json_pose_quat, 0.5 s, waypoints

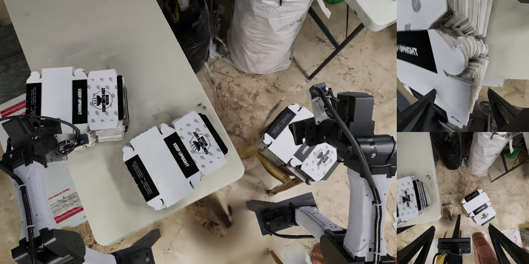R 266 -357 306, 48 -1 -88, -1 -100 1, 92. L 477 380 143, 43 -3 -90, -88 19 -43, 92. Camera 165 -19 1028, 22 -5 -97, -28 -96 -1
{"right": {"position": [0.266, -0.357, 0.306], "rotation": [0.007, 0.969, -0.001, 0.247], "gripper": 0.092}, "left": {"position": [0.477, 0.380, 0.143], "rotation": [0.161, -0.619, 0.753, -0.155], "gripper": 0.092}}

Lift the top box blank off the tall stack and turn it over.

{"left": {"position": [0.460, 0.361, 0.121], "rotation": [0.153, -0.623, 0.753, -0.148], "gripper": 0.086}}
